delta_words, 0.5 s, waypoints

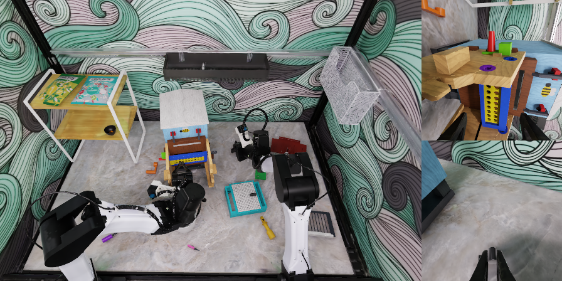R 112 836 680, -47 50 73, 86 6 51, 10. L -103 717 467, -13 19 97, -3 -98 18, 61. Camera 885, 0 76 65, 100 0 0

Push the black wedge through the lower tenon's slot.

R up 37 near 1 tipaway 0 close 10 L right 0 open 1
